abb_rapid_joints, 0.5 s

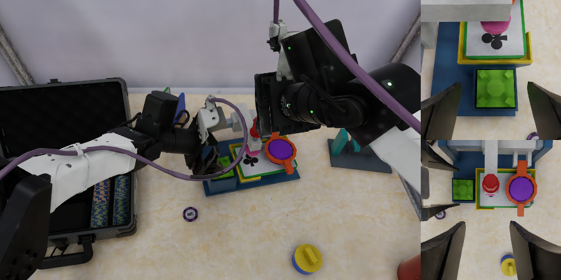R joints 31 91 103 -56 13 13, 368 -126 305, 70 17 -70, 21 -98 -2, 51. L joints -28 114 81 -1 43 26, 411 -30 131, 19 -88 -43, -98 -21 1, 78. Camera 8 5 719, 61 -2 -79, -1 -100 2
T_ROB_R: MoveAbsJ [31.2,91.4,102.8,-55.8,13.4,13.4], vmax, fine, tool0;
T_ROB_R: g_MoveTo 50.6;
T_ROB_L: MoveAbsJ [-28.0,114.5,80.5,-1.5,43.3,26.5], vmax, fine, tool0;
T_ROB_L: g_MoveTo 78.0;

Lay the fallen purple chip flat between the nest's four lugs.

T_ROB_R: g_MoveTo 50.0;
T_ROB_L: MoveAbsJ [-28.0,115.1,80.3,-1.5,44.4,26.4], vmax, fine, tool0;
T_ROB_L: g_MoveTo 78.1;
